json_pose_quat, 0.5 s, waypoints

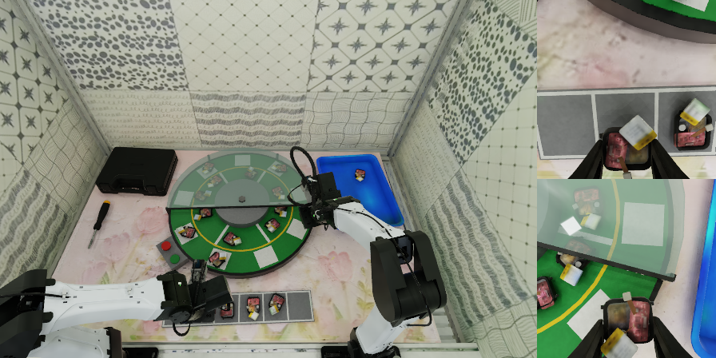R 389 -204 83, 48 16 -86, 32 -95 0, 43. L 123 109 40, 26 1 -97, 1 -100 0, 42. Camera -110 -61 874, 63 -1 -77, -1 -100 1
{"right": {"position": [0.389, -0.204, 0.083], "rotation": [0.042, -0.951, -0.159, -0.261], "gripper": 0.043}, "left": {"position": [0.123, 0.109, 0.040], "rotation": [0.003, -0.992, -0.003, -0.129], "gripper": 0.042}}

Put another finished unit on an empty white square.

{"right": {"position": [0.339, -0.160, 0.062], "rotation": [0.061, -0.939, -0.200, -0.274], "gripper": 0.024}, "left": {"position": [0.122, 0.111, 0.019], "rotation": [0.010, -0.991, -0.014, -0.133], "gripper": 0.027}}
